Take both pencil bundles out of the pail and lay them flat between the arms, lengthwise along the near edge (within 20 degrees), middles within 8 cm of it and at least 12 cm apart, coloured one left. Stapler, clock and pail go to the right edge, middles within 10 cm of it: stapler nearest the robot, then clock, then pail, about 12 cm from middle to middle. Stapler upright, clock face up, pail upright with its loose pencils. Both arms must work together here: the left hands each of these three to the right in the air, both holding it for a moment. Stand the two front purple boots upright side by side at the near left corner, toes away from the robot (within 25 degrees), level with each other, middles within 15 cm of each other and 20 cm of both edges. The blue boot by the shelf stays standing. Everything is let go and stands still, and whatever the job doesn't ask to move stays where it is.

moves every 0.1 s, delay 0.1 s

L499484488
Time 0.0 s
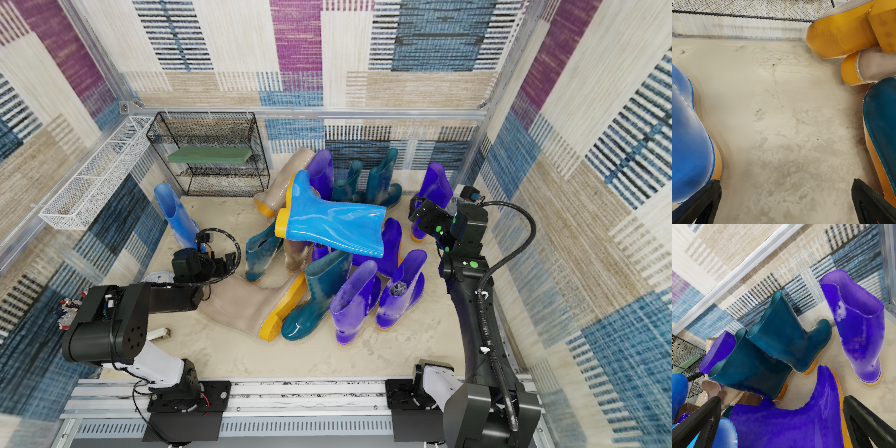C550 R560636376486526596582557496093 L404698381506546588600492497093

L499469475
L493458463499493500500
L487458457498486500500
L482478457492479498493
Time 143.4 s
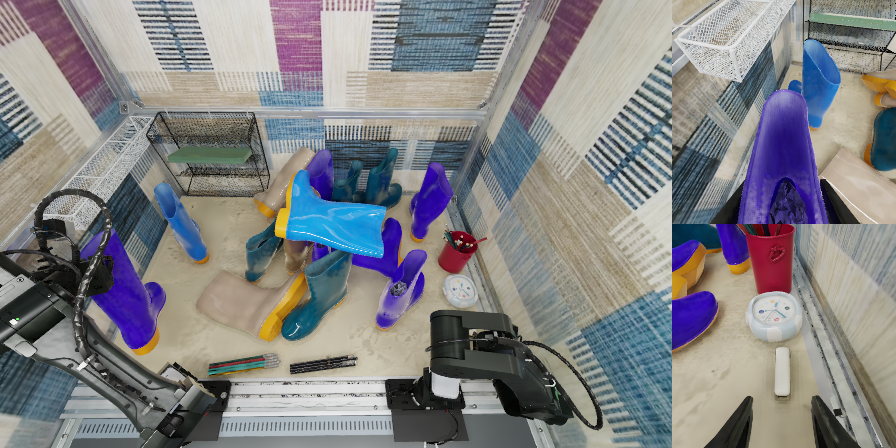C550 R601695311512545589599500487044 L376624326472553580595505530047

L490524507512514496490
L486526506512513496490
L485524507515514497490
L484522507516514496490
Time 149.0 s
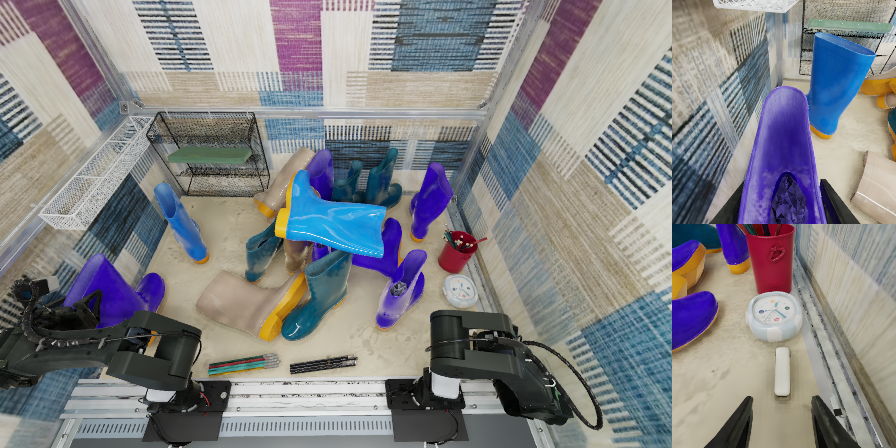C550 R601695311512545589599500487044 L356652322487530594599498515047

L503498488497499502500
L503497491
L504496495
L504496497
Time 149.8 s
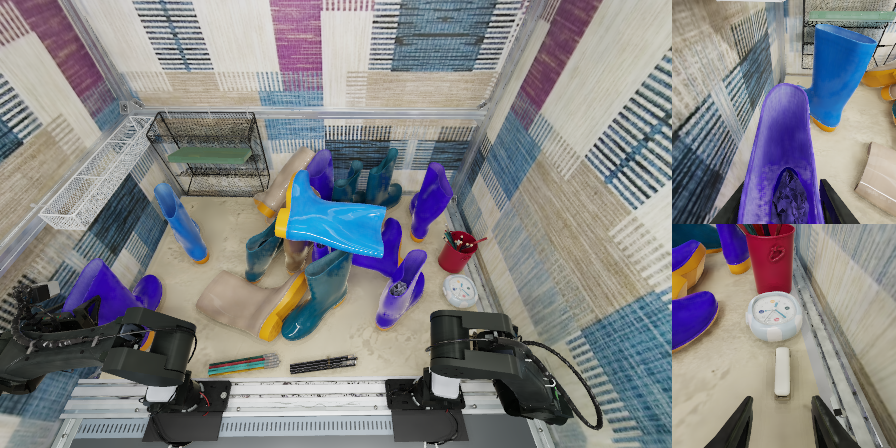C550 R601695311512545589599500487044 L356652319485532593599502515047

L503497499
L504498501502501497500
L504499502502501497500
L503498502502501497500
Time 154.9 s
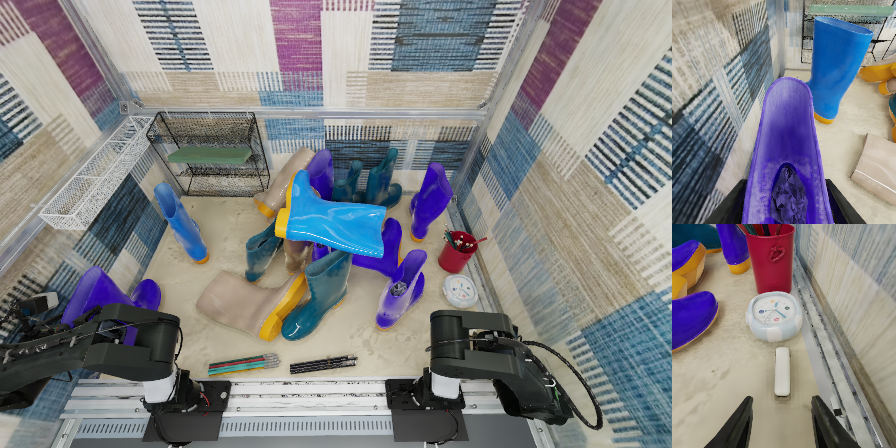C550 R601695311512545589599500487045 L357654314485533593599501515052

L501498501501500501511
L501499501501500500511
L500499501502500500507
hold
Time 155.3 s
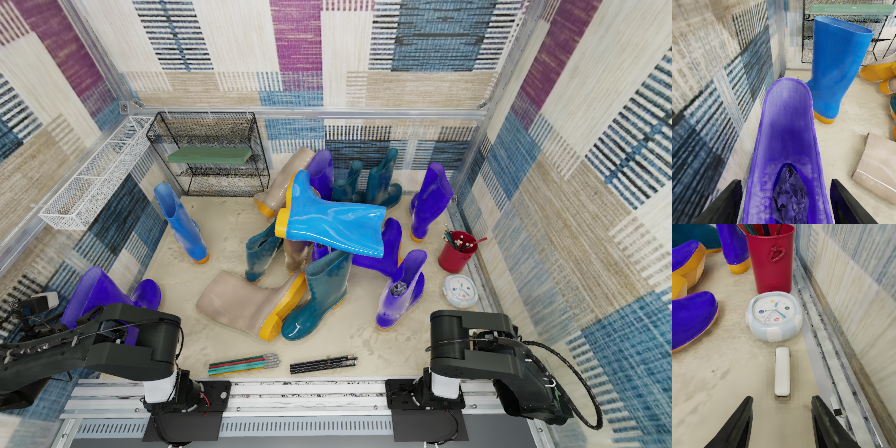C550 R601695311512545589599500487045 L357654314485533593599502515063

hold
L500498500
L500498500501500500515
L500498500501500500515
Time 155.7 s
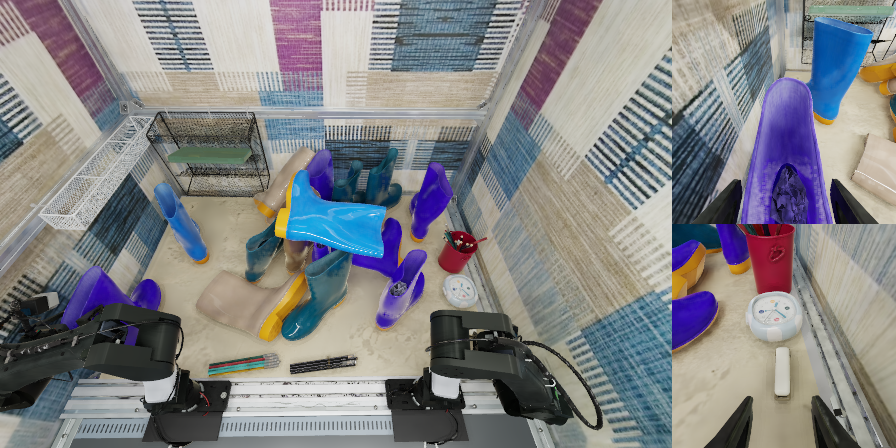C550 R601695311512545589599500487045 L357654314485533593599501515066

L501499501500500499508
hold
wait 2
L500485501499500499500
L500470502497500498500
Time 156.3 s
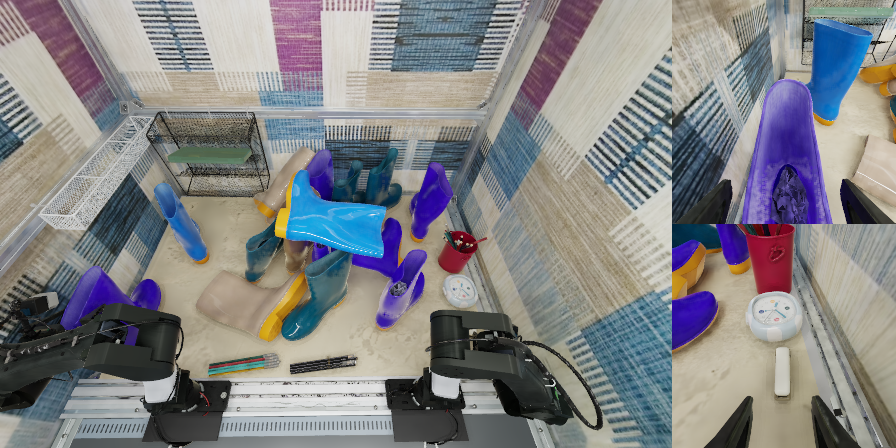C550 R601695311512545589599500487045 L357654314485532594599501515077

L510455510495501498500
L522450517493503497500
L535465521492504495500
L539478520492504495500
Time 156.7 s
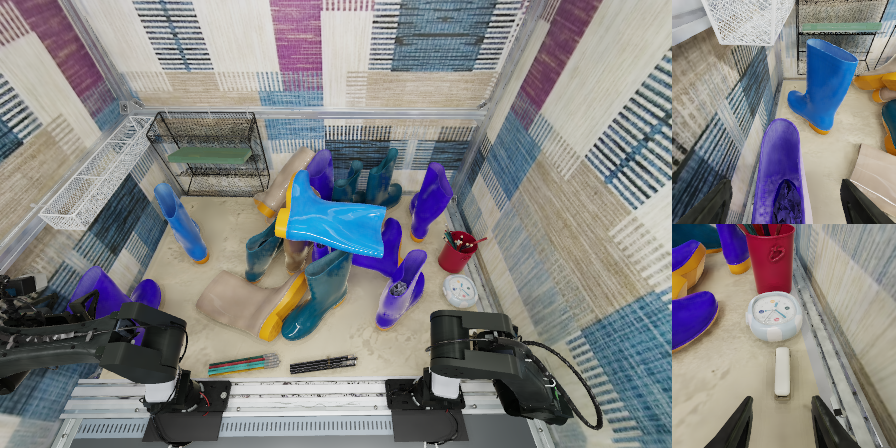C550 R601695311512545589599500487045 L360639318488534593599505511077

L537489518492503494500
L524495512493501495500
L521496511494501498500
L522496512494501500500
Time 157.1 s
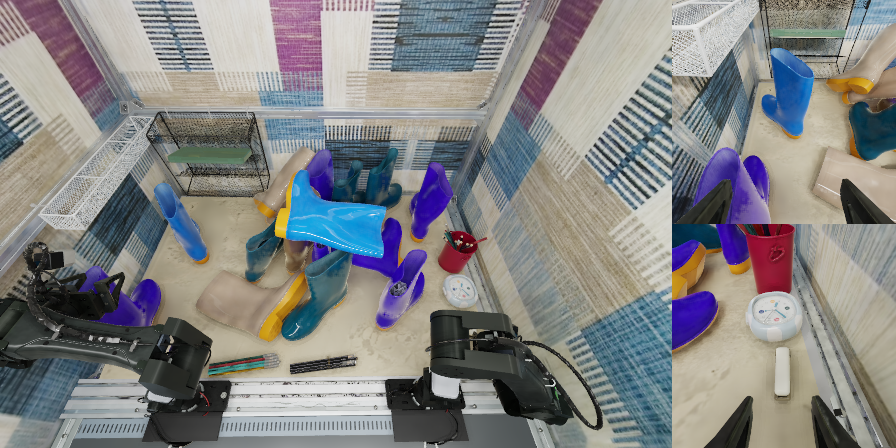C550 R601695311512545589599500487045 L375634325497538592600500503077

L529495515494503501500
L519497510494501502500
L517499509495500501496
L516500510495500501500
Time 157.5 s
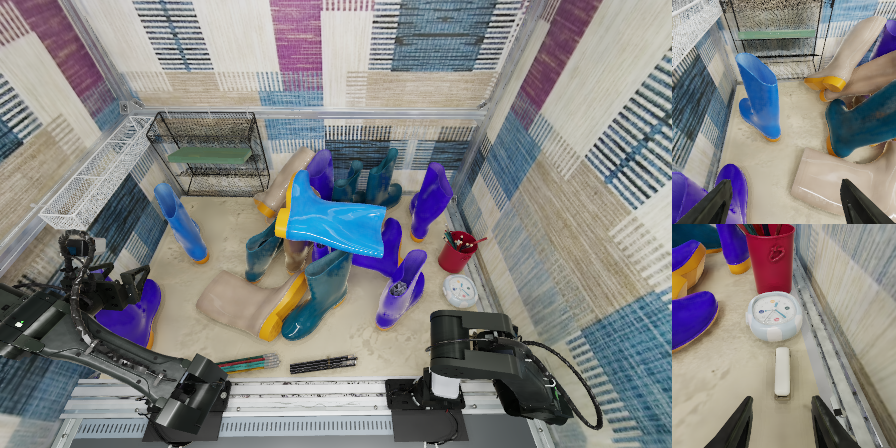C550 R601695311512545589599500487045 L389632329506541591600500493077

L519500512495501502500
L521497511497500503500
L519496512498499503500
L507496511499495503500
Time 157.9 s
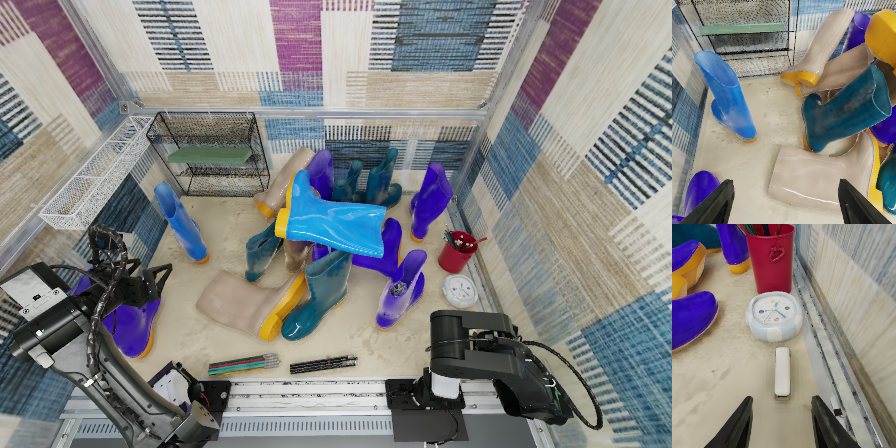C550 R601695311512545589599500487045 L402632330519546587598497480074

L507494513501495503500
L509492514502494504500
L519492515503498504500
L520489516505496503500
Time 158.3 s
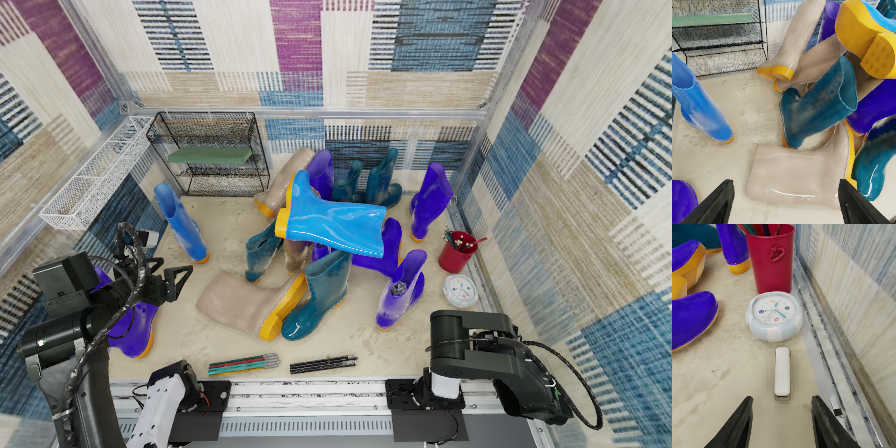C550 R601695311512545589599500487045 L414634331529550582595495469074

L517488518507493502500
L518487520508492501500
L506485521509489500500
L509484522509488499495
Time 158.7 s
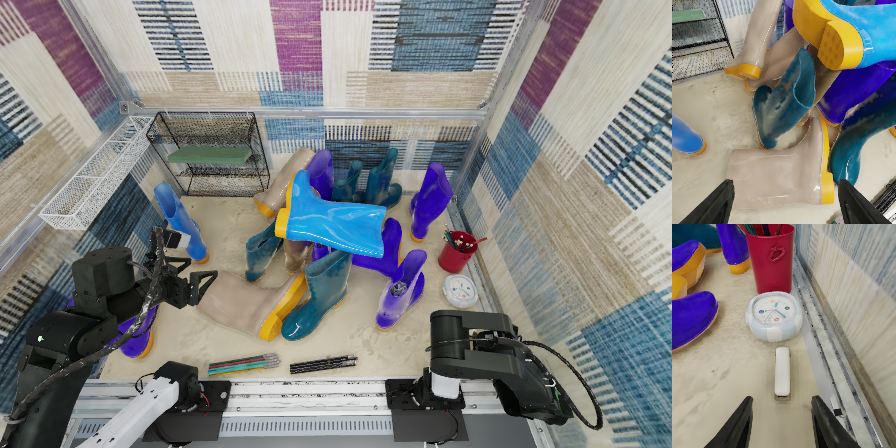C550 R601695311512545589599500487045 L427635330539552576590495457074

L515485523509489499495
L523487520509493499500
L525487520509493498500
L526486519509491497500
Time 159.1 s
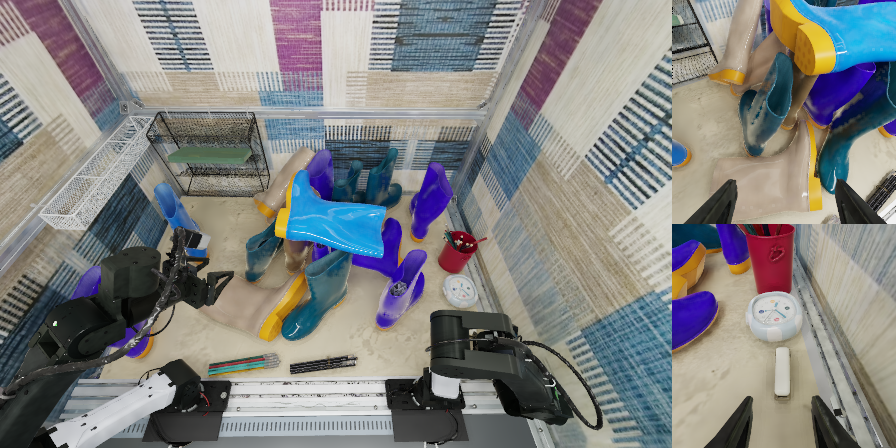C550 R601695311512545589599500487045 L436636330542553574588496453070

L533484517510493496500
L525484517510492495500
L524483516510491494500
L528482513510492493500
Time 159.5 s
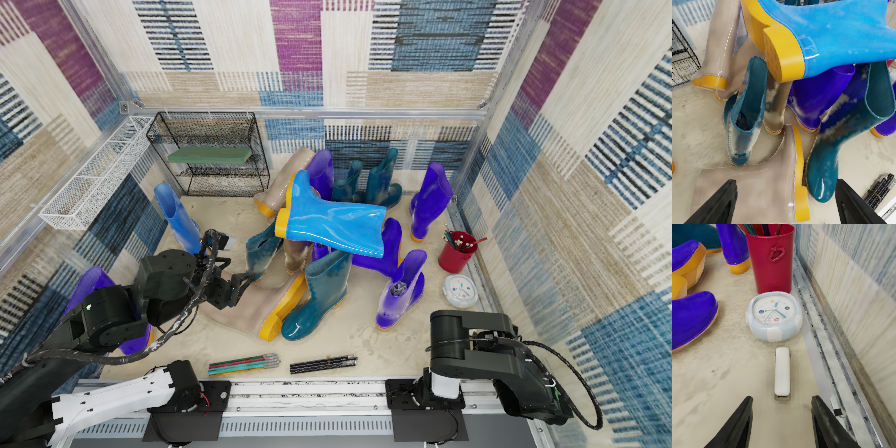C550 R601695311512545589599500487045 L447637330543553573586498450070

L537483510510494493500
L530483511509494494500
L530482511509493493500
L533479509509493492500
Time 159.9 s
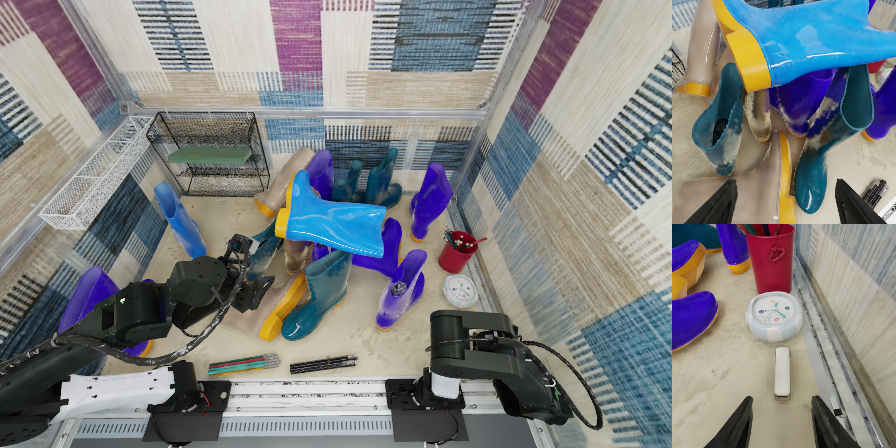C550 R601695311512545589599500487045 L459639330545553572585500447070

L540477506510495490500
L532475508509494490500
L531474507510494489500
L534473506510494489500
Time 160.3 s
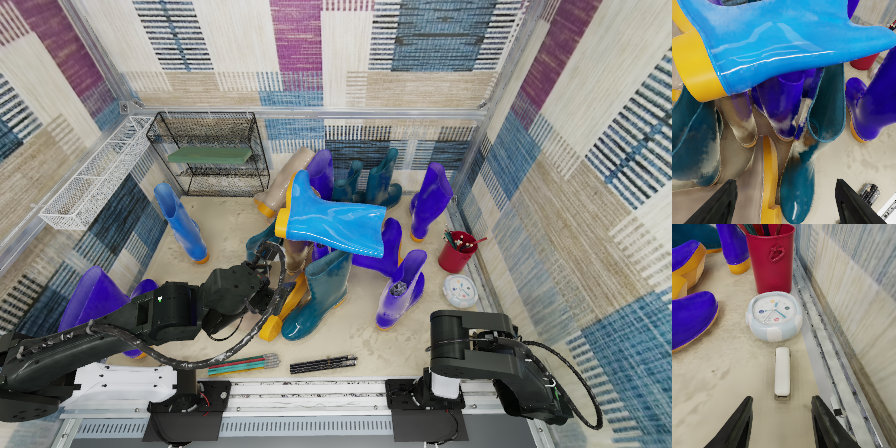C550 R601695311512545589599500487045 L470641328546553571583502445070

L542475503509495489500
L535476505508495490500
L534477505508494489500
L536476503509495489500
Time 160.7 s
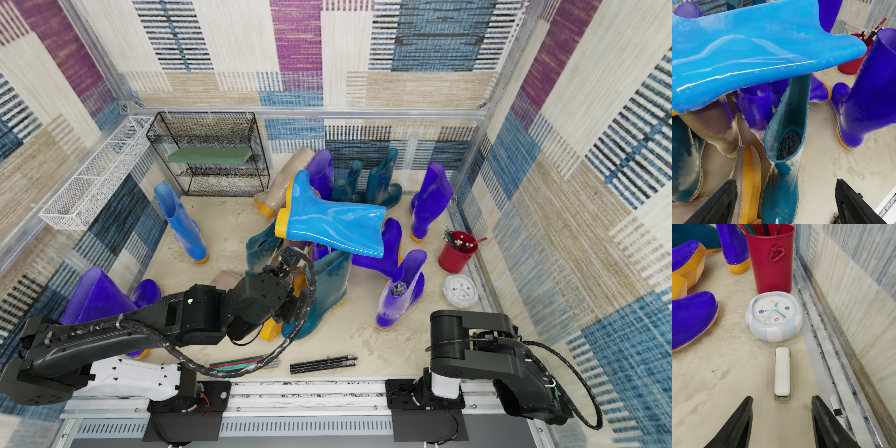C550 R601695311512545589599500487045 L482642325548551571581503442070

L543477501509495489500
L536478503508495490500
L535479503508495489500
L536478502508495489500
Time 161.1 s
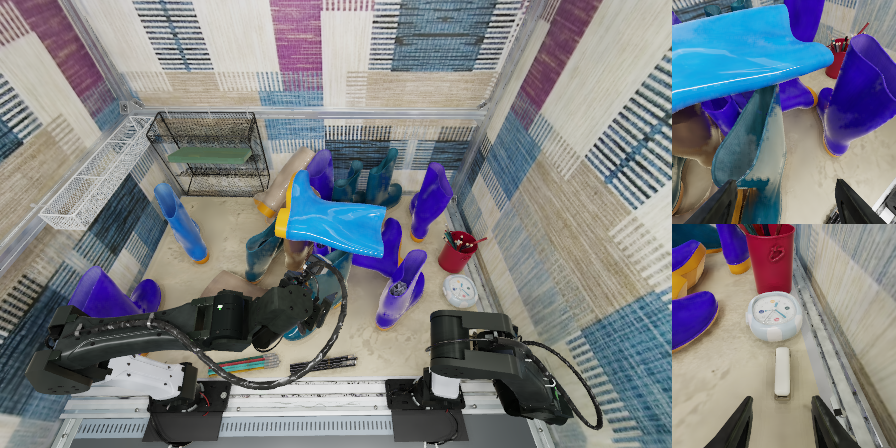C550 R601695311512545589599500487045 L494643322551549571580504440070

L544477499508496489500
L537479501507495489500
L536481501507495489500
L536481500507495489500
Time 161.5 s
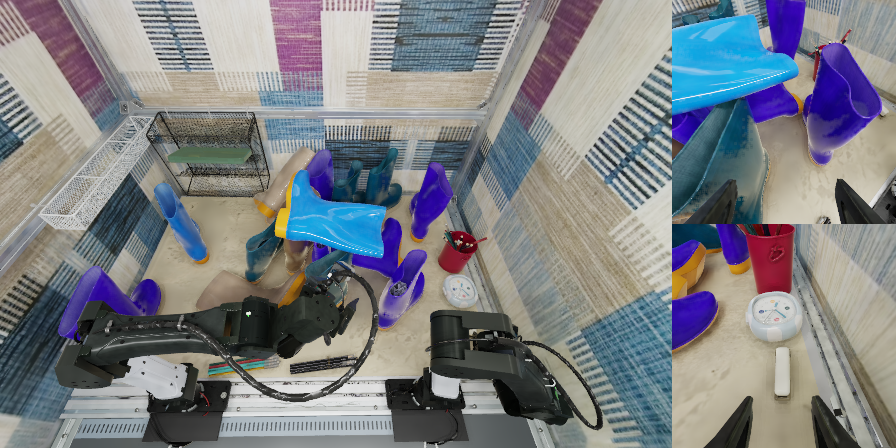C550 R601695311512545589599500487045 L506644319554547570578504438070

L541480499507496489500
L537481499507496490500
L530482501506495491500
L525481503506495491500
